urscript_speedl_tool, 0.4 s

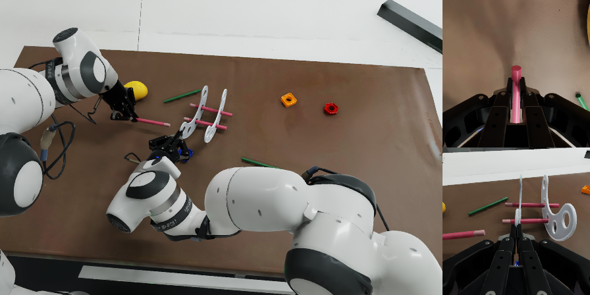R -121 835 506, 31 31 90, 95 -1 -33, 4. L -284 884 603, 28 96 -7, 23 0 97, 11. Camera 929, 1 87 48, 100 -1 0

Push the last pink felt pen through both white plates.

speedl(in_tool([0.000, 0.000, 0.000, 0.00, 0.00, 0.00]), a=5) # right
rq_move(255) # right
speedl(in_tool([-0.037, 0.000, 0.010, 0.00, 0.00, 0.00]), a=5) # left
rq_move(254) # left
